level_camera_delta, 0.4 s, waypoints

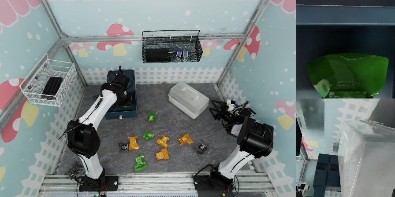R 414 740 534, -58 9 81, 21 98 4, 90. L -137 701 521, 7 93 36, 99 -11 9, 30. Camera 883, 0 78 63, 100 0 0

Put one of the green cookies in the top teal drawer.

R500501501500500500501 L503498503503501498470
